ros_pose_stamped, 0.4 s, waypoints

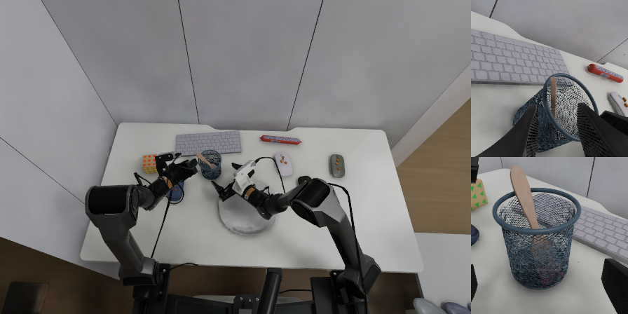R 368 92 77, 67 69 -28, 72 -70 0, 100. L 386 214 133, 79 -47 -40, -18 -80 58, 30. Camera -109 46 1029, 50 1 -86, 2 -100 0
right_pose: {position: {x: 0.3678, y: 0.0921, z: 0.0770}, orientation: {x: -0.736, y: -0.311, z: -0.554, w: 0.235}}
right_gripper: {position: 0.0998}
left_pose: {position: {x: 0.3858, y: 0.2142, z: 0.1326}, orientation: {x: 0.835, y: 0.063, z: 0.449, w: 0.313}}
left_gripper: {position: 0.0305}

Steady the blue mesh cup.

right_pose: {position: {x: 0.4189, y: 0.1457, z: 0.0504}, orientation: {x: -0.734, y: -0.310, z: -0.557, w: 0.237}}
left_pose: {position: {x: 0.4261, y: 0.1963, z: 0.1157}, orientation: {x: 0.831, y: 0.063, z: 0.453, w: 0.318}}
left_gripper: {position: 0.0298}
